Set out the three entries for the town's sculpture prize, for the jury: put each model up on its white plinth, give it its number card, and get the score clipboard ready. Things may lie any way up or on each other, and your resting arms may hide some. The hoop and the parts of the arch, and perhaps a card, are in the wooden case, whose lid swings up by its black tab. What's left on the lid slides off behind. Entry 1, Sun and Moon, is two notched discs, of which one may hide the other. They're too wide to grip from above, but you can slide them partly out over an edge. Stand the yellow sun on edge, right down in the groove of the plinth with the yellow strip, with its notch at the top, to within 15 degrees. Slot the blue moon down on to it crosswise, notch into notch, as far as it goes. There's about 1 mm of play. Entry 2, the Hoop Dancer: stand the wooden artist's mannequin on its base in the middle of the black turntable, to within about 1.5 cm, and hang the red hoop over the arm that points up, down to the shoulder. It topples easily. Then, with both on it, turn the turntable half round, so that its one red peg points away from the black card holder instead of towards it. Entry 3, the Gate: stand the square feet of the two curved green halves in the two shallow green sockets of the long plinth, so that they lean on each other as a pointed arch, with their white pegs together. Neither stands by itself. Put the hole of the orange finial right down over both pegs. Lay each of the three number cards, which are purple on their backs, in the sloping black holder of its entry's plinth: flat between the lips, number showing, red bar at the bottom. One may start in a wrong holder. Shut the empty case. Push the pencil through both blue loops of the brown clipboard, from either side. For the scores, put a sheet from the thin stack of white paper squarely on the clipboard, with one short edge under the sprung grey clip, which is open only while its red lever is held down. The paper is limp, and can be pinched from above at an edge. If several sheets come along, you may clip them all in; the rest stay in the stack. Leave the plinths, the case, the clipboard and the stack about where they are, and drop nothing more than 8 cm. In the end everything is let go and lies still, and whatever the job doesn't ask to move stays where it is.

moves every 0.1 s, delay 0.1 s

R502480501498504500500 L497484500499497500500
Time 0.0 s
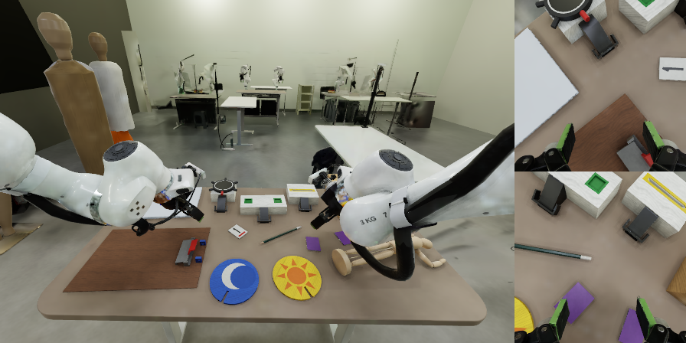C528 R560621389482586547578483560082e607508268 L449619393520587546584510446082e401508271

R505460502497507501500 L493469500498495500500
R508437502495511501500 L489448500496493500500
R510433500494512501500 L487443499495491500500
R510433503492515501500 L486441500494489500500
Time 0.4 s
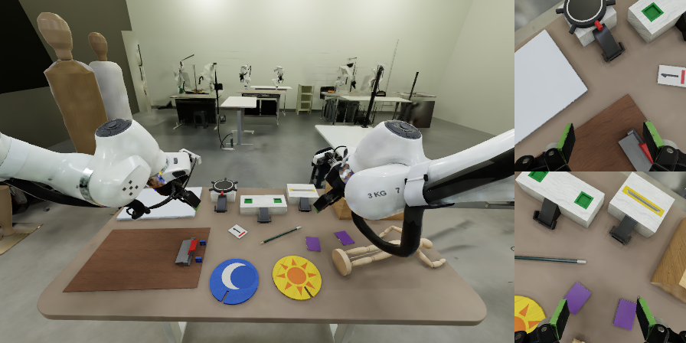C528 R562603390486588545585487551082e609509258 L446605393517588544588507453082e399508263

R512433504492517501500 L485443500494489501500
R514434505491520501500 L482444500493487501500
R515434505490522502500 L480444500492485500500
R514438505489521502500 L479444501492483500500
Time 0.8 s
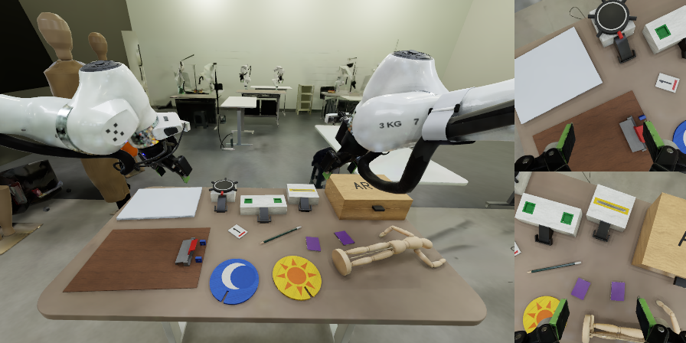C528 R567575392494592538596495527082e607510254 L439581393510592539595503469082e398510255

R513443506490520502500 L478444501492483500500
R509459505493515501500 L481451501492485501500
R506469503495510500500 L483457502493487501500
R502487501497505500500 L488468502495491501500
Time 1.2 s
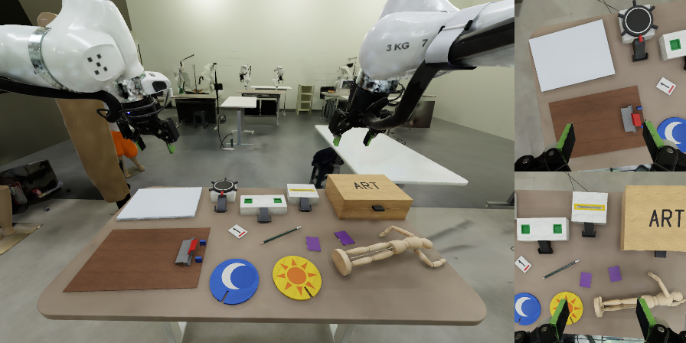C528 R572554393499596527600500503082e605509261 L430560393502595530600500492082e400509257

R501495501 L491476501496493500500
L496489500498496500500
L499497501
hold
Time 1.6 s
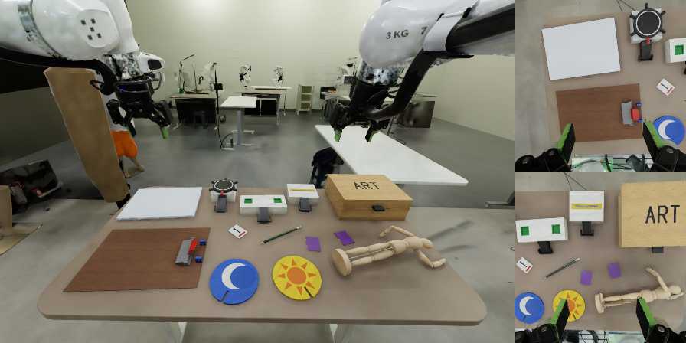C528 R573552394500597525600500500082e604508263 L428552394500597526600500500082e402508261

hold
hold
hold
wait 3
R511515502502500500475
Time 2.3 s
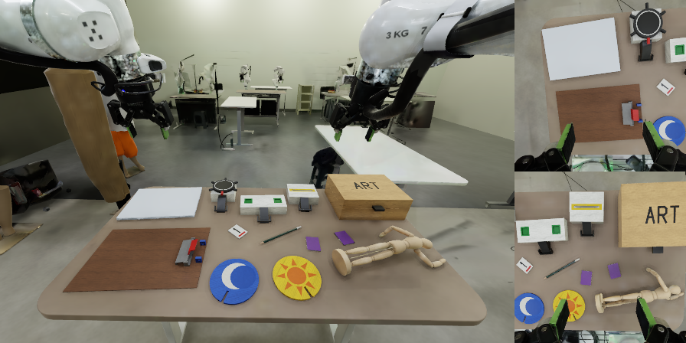C528 R573552394500597525600500500082e605509262 L428552394500597526600500500082e402508261

R523529504504500500475
R535546505506499500478
R538550505507499500486
R540553505507500500495
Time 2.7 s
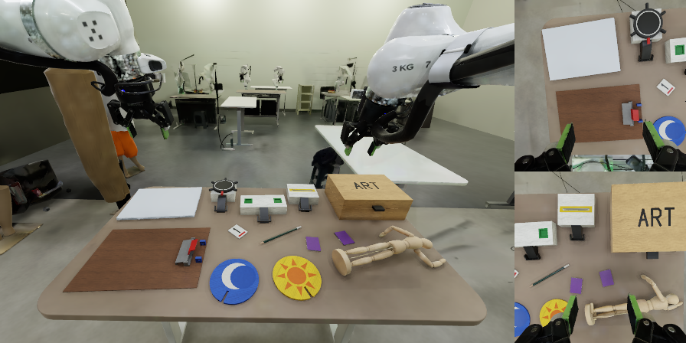C528 R583565396500595531600500500060e606509258 L428552394500597526600500500082e402508261

R540553506507500500500
R539551506507499500500
R539550506507499500500
R540551506507500500500
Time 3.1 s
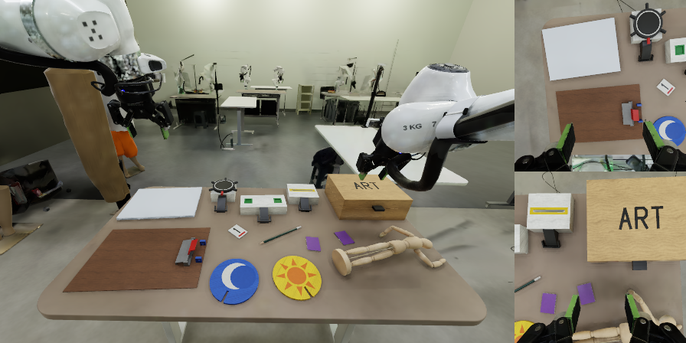C528 R599586398501592540600499500057e607509255 L428552394500597526600500500082e402508261

R539552507507500500500
R535548508506499500500
R532543507505499501500
R523530506504500501500
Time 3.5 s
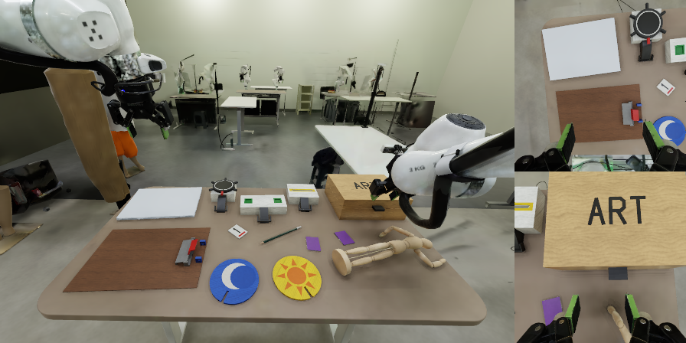C528 R617608401501588548600499500057e610509262 L428552394500597526600500500082e402508261

R517523504503500501500
R506510502
R502503501
R498498501
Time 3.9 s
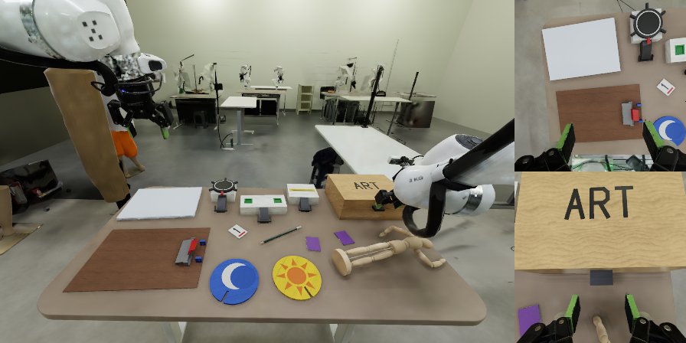C528 R621614401500586551600500500057e611508268 L428552394500597526600500500082e402508261

hold
hold
hold
hold
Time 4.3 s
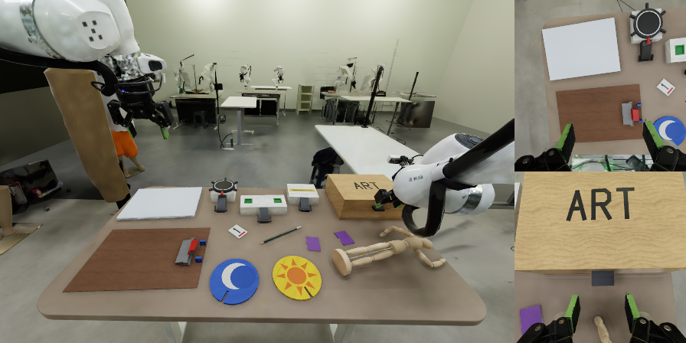C528 R621614402500586551600500500057e611508268 L428552394500597526600500500082e402508261

R500509505
R500518511
R501523515
R501520514
R501512509
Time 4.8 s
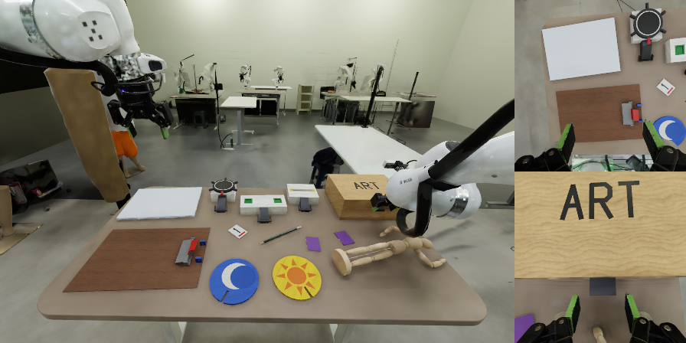C528 R621621405500587550600500500057e611508276 L428552394500597526600500500082e402508261

R500508506
R500506505
R500506505
R501503503500500499460
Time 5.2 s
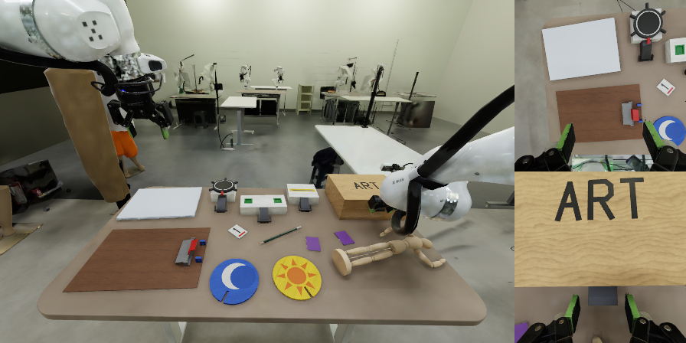C528 R621624407500586550600500500057e611509281 L428552394500597526600500500082e402508261

R501501502500500499460
R501500500501500499460
R500500500501500500460
R500500500500500500462
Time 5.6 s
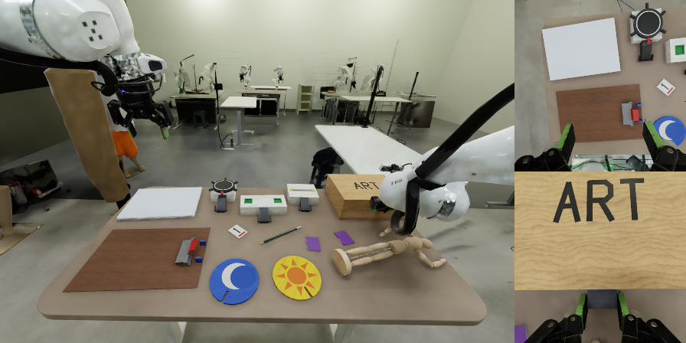C528 R621625408500586551600500500038e611509282 L428552394500597526600500500082e402508261

R500501500500500500462
R500501500500500500462
hold
hold
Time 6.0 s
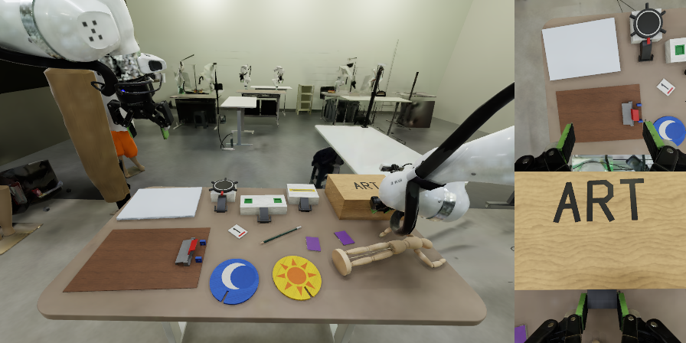C528 R621625408500586551600500500038e611509281 L428552394500597526600500500082e402508261

R500493500
R500485500499500500490
R500474502
R500468504
R500469506
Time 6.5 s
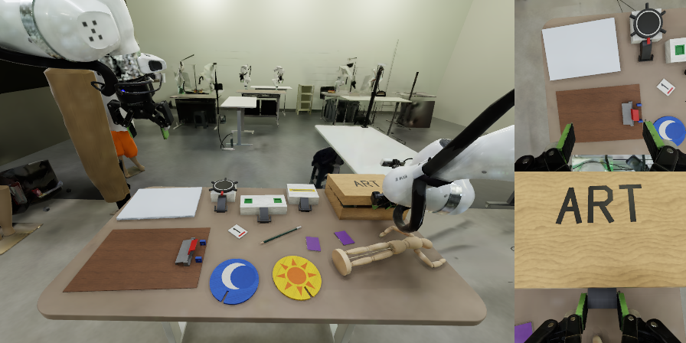C528 R621618409500587550600500500038e611508278 L428552394500597526600500500082e402508261

R500470507499500500490
R500468509
R500466511
R500468513499500500490
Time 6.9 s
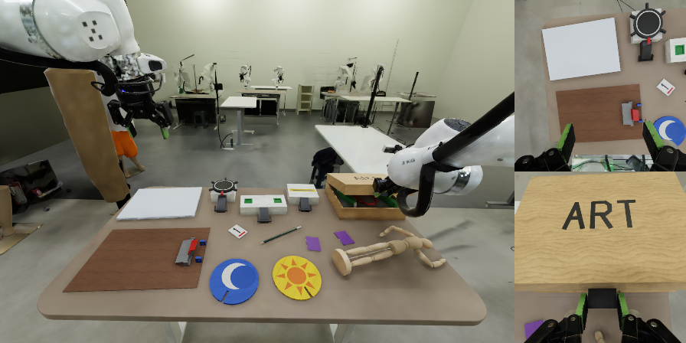C528 R621607412500587549600500500038e611508274 L428552394500597526600500500082e402508261

R500470514
R500469517
R500471518
R500473519
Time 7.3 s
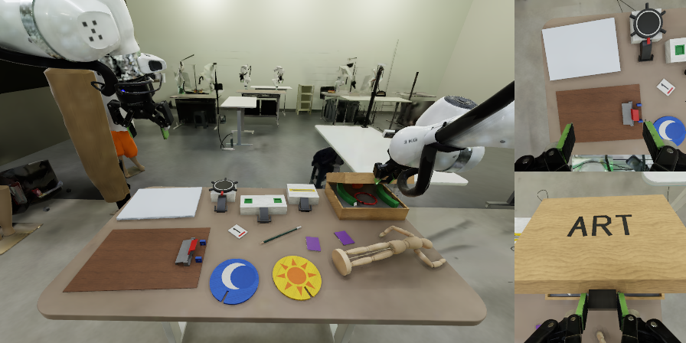C528 R621596417500588548600500500038e611508274 L428552394500597526600500500082e402508261

R500473521499500499490
R500474523
R500474525
R500476526
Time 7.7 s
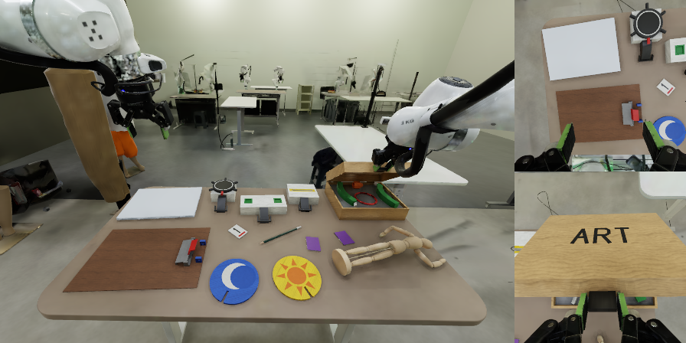C528 R621587425500589546600499500038e610509279 L428552394500597526600500500082e402508261

R500478526
R500479528500500501490
R500480529
R500482530499500500490
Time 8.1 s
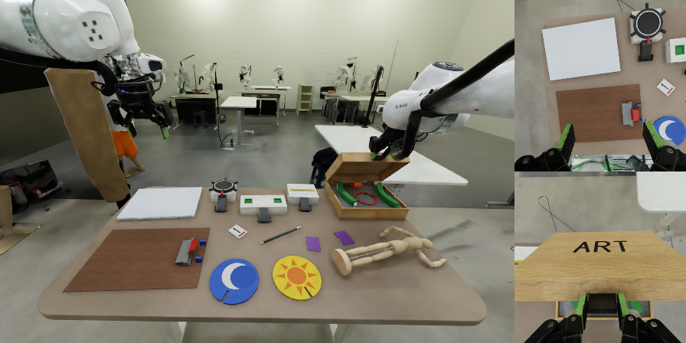C528 R621579434500589546600500500038e610510287 L428552394500597526600500500082e402508261

R500484531
R500486532
R499487532
R499490532499500501490
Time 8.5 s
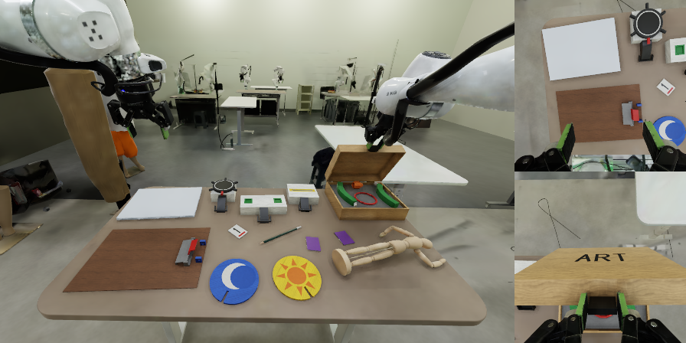C528 R621573446501589545600499500038e609513298 L428552394500597526600500500082e402508261

R499492532
R499493534
R499495533
R499497530499500500490
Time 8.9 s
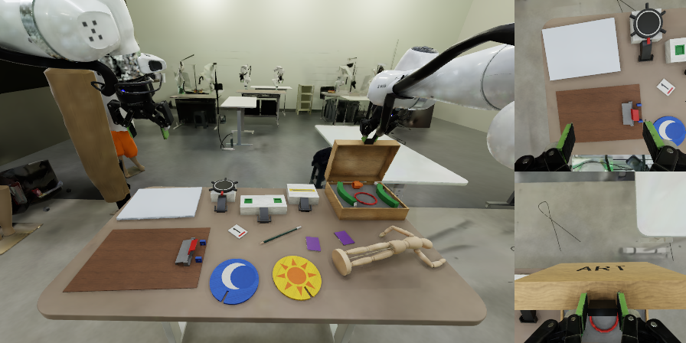C528 R621571458501590544600499500038e608519310 L428552394500597526600500500082e402508261

R499499528
R499500523
R499500519
R499501513
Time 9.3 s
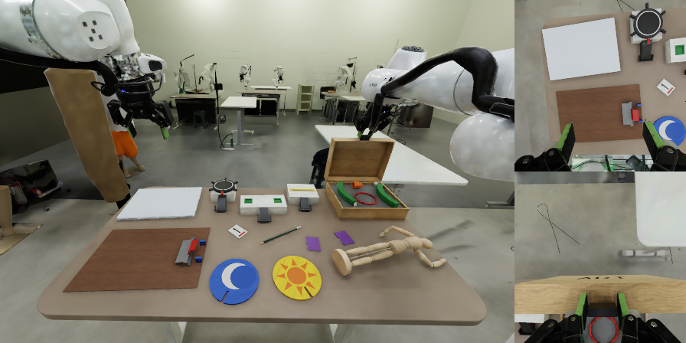C528 R621570468501590543600499500038e608526321 L428552394500597526600500500082e402508261

R499501512
R499501511
R499501511
R499501507
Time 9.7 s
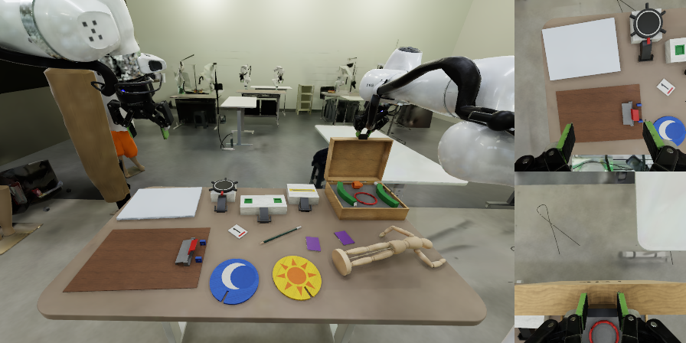C528 R621571472501590543600499500038e608529325 L428552394500597526600500500082e402508261

R499500504
hold
hold
R499500501500499501517
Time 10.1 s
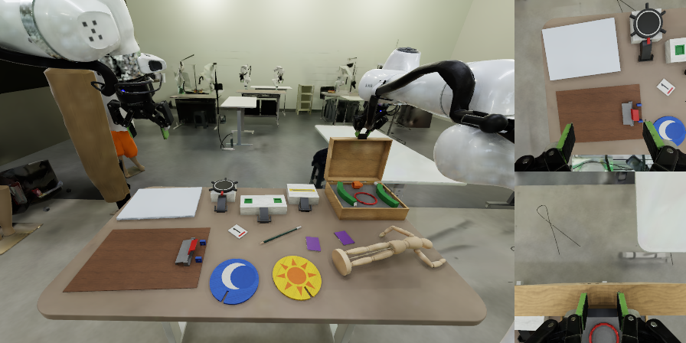C528 R621571473501590543600499500038e608531327 L428552394500597526600500500082e402508261

R499500501500499501517
R499500501500500501517
R500500500500500500511
R500487496
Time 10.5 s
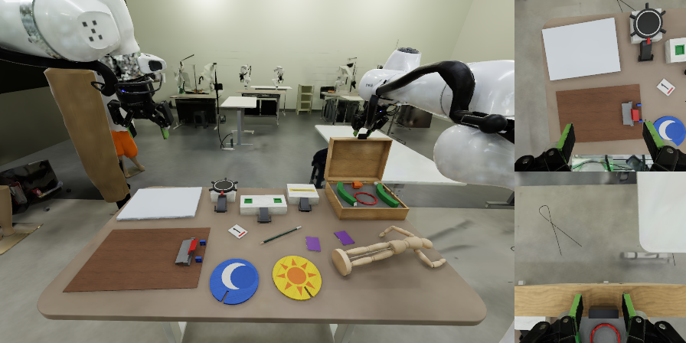C528 R621571473500590543600500500053e609531327 L428552394500597526600500500082e402508261

R501476491
R501470482
R502474477
R502498469501501499500
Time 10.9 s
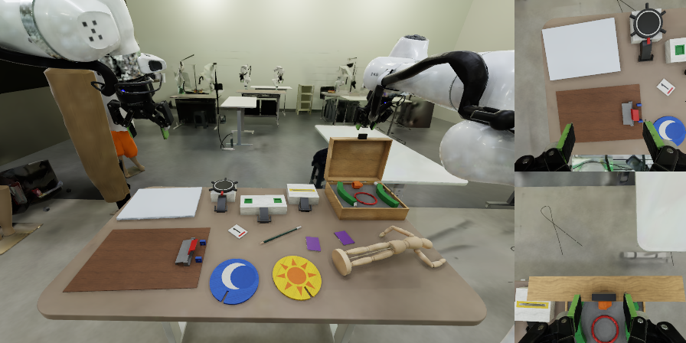C528 R621561469500590543600500501053e609527323 L428552394500597526600500500082e402508261

R501511473502501499500
R500527464504500500500
R501531455505500500500
R503536442505500500500
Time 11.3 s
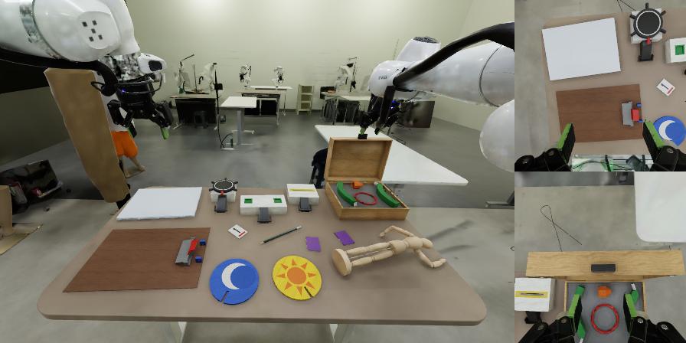C528 R621566456500589546600500500053e608518308 L428552394500597526600500500082e402508261

R502535440505500500500
R502535444505500500500
R502535446505500500500
R501535445505500500500
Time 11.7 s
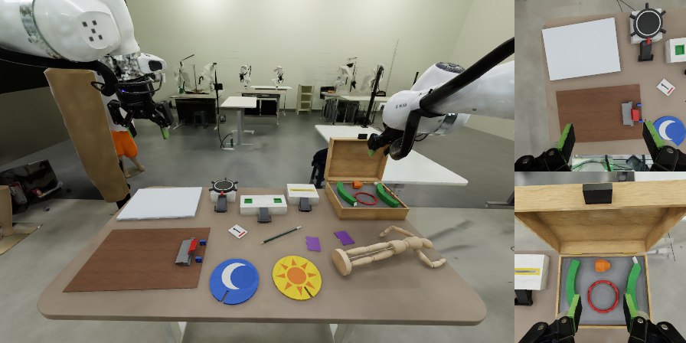C528 R622582431500585552600500500053e610509282 L428552394500597526600500500082e402508261

R501531450505500500500
R503528455505500499500
R502521467503500499500
R501515475502500500500
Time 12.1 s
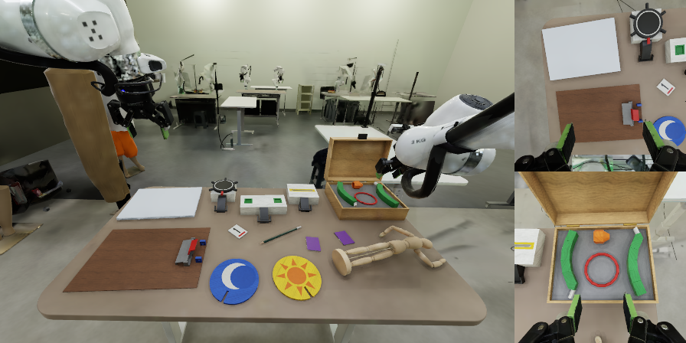C528 R622593414500583556600500500053e611508268 L428552394500597526600500500082e402508261

R500505489
R501502496
hold
hold
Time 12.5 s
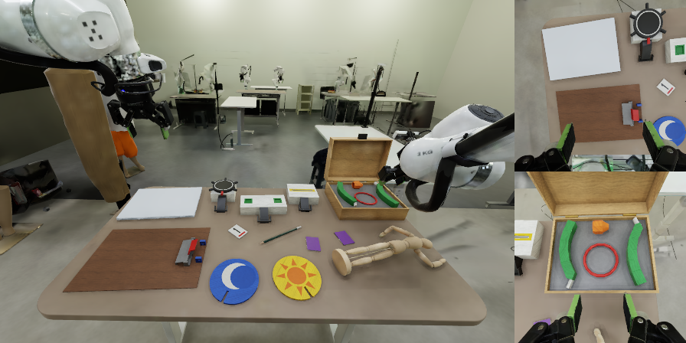C528 R623595410500582557600500500053e612508263 L428552394500597526600500500082e402508261

hold
hold
R491508495496490494500
R482514490493480488500
R476518487490475485524
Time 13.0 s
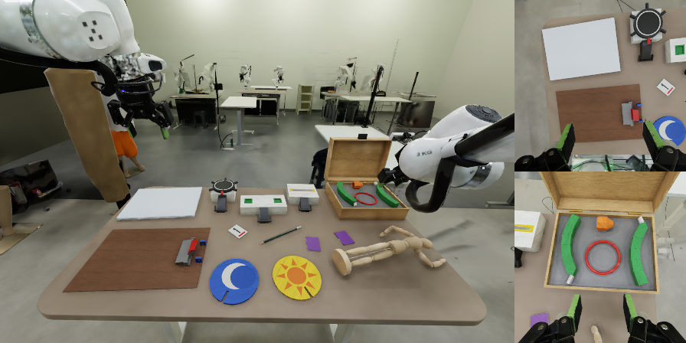C528 R620597408499584554599494511053e612508264 L428552394500597526600500500082e402508261

R477518486489472484524
R476520485489471484522
R475519487489470486514
R475520486489470488506
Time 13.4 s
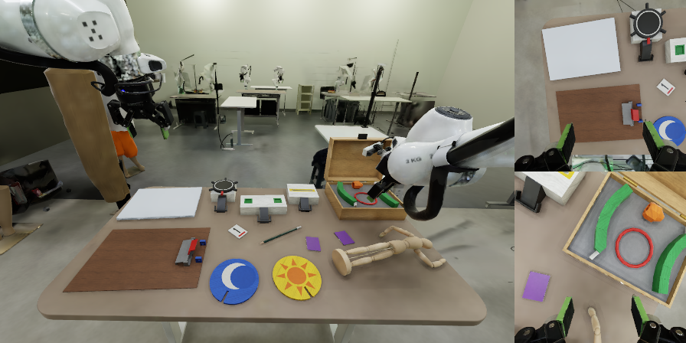C528 R609605402499592540582478553075e612508265 L428552394500597526600500500082e402508261

R476518487489470489500
R476518487489469490500
R476519486489468491500
R476519486489468493500
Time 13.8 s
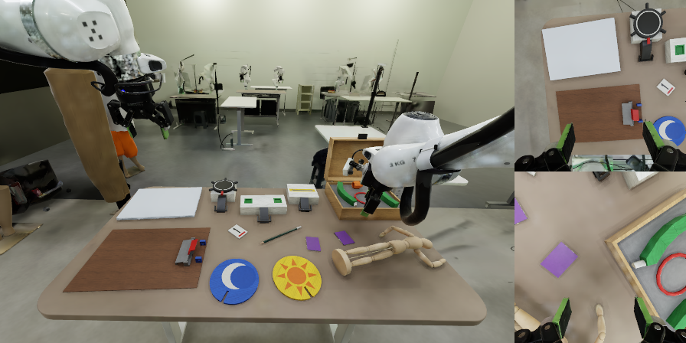C528 R598614396499597524545479587078e612508270 L428552394500597526600500500082e402508261

R476519486489468494500
R476518487489468496500
R476518488489469497500
R482514491491476499500
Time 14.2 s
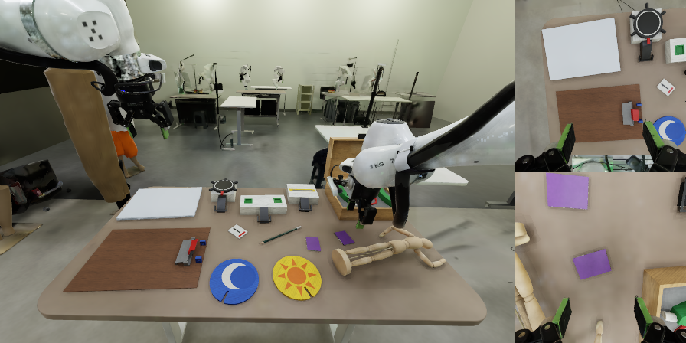C528 R588622389500600508497492600078e610508277 L428552394500597526600500500082e402508261

R487510493494483499500
R495503497497492500500
R499501498
hold
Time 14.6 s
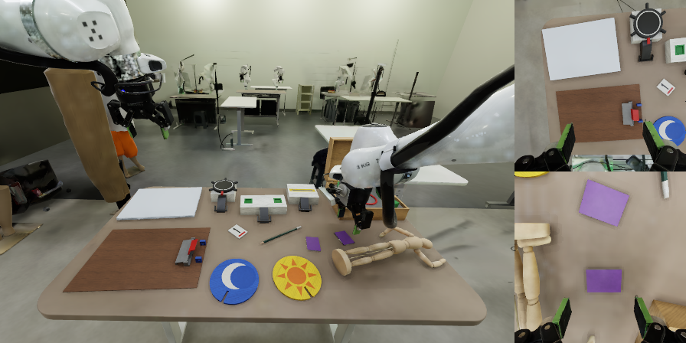C528 R583625387500600500476500597078e607509282 L428552394500597526600500500082e402508261

hold
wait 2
R500513501
R500525501
R500532502
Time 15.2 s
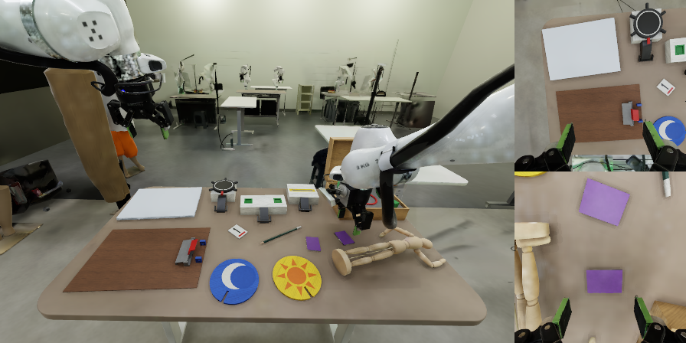C528 R583628387500600500476500597078e607509283 L428552394500597526600500500082e402508261

R500528502
R500516501
R500511501
R500507501
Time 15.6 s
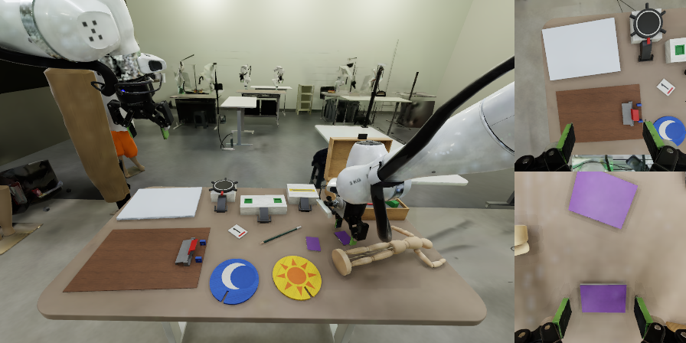C528 R583638387500600500476500597078e604510289 L428552394500597526600500500082e402508261

R500506501
R500504500501500500460
R500501500501500500460
R500500500501500500460
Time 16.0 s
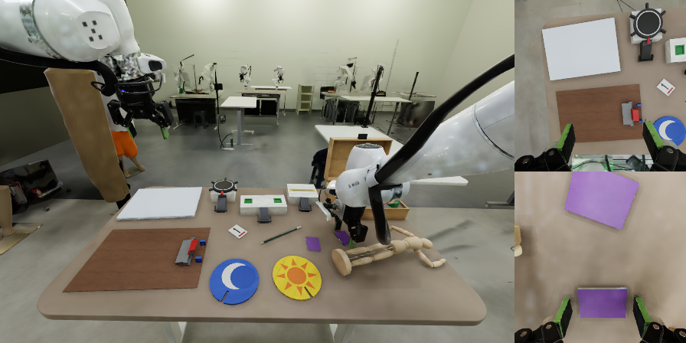C528 R583640387500600500476500597072e604510290 L428552394500597526600500500082e402508261

R500499500500500500460
R500499500500500500460
R500500500500500500460
R500500500500500500460
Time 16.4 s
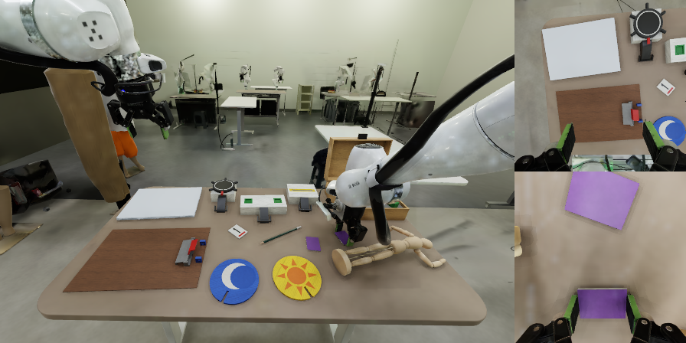C528 R583640387500600500476500597060e604510290 L428552394500597526600500500082e402508261

hold
R500486500 L517504499498505491481
R499472500 L533509498496509481481
R487463499498510505490 L545514499495514474484
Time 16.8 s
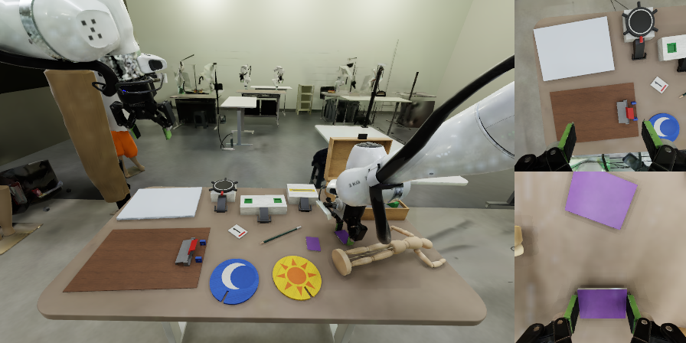C528 R583635388500600501476499597060e604510288 L435553393514596523599487494071e401508262

R476466498496520511490 L548516500495516473493
R465473500494525515490 L551514499498519473500
R463474501493527516490 L548512499501521474500
R460472500491527516490 L544511499504521475500
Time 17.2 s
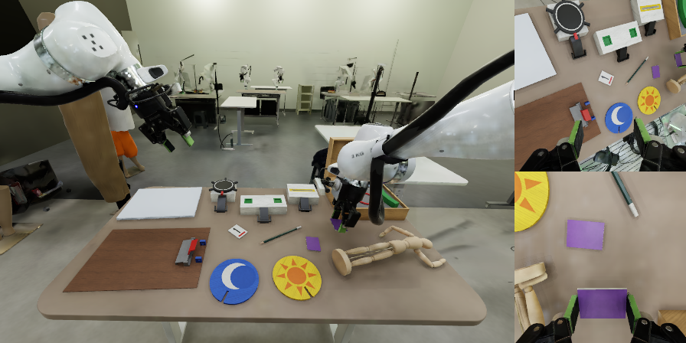C528 R573624387483599497506504600060e606509283 L452559392549586512585455473063e398508267

R461472499489527516490 L542511499506522476500
R461472500487526515490 L540511500509521477500
R461472501486526515490 L539510500511521477500
R461472501484525515490 L537509499514520478500
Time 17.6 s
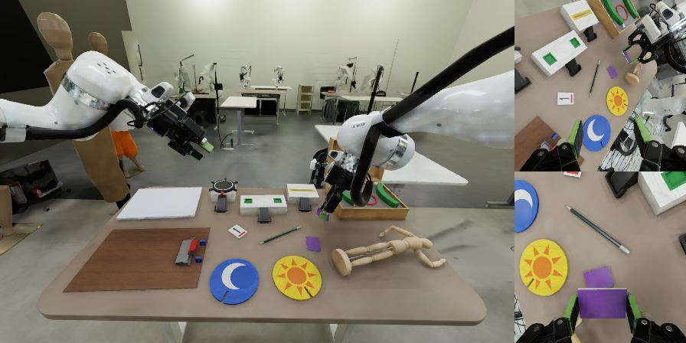C528 R557612387460591493542525587060e606509283 L470563391577564500553436444063e397508274

R461473501483524515490 L535508500516518478500
R461473501481523514490 L532508500517516479500
R461472501480522514490 L530507499517515479500
R461471501479521514490 L523505500513512484500
